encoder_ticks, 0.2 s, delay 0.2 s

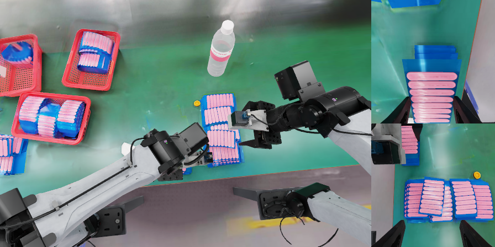R joints 16 75 55 -58 -33 -68, 214 -154 139, 2 57 -82, 100 -5 -1, 72. L joints -60 100 66 -57 0 32, 152 50 53, 0 1 -100, -100 3 0, 57. Camera 101 12 700, 25 -2 -97, -10 -100 0
2232,2904,2677,1386,1678,1278,72,1367,3187,2802,1404,2049,2410,57

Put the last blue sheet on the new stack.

2232,2904,2677,1386,1678,1278,72,1363,3204,2769,1450,2053,2408,52
